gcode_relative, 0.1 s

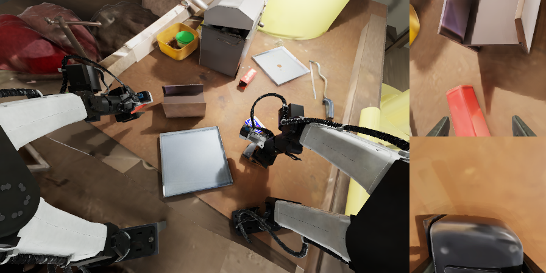R 215 -257 19, 15 17 -97, 73 -68 -1, 68. L 445 162 77, 54 -47 -70, -83 -17 -52, 64. Camera 56 3 552, 42 -13 -90, -15 -99 7

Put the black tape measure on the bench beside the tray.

T1 G91 G1 X-0.1 Y0.6 Z-0.3 A0.0 B0.1 C0.1 S46.9
T2 G91 G1 X-2.7 Y-5.1 Z-0.6 A-0.1 B-3.1 C-2.4 S61.5
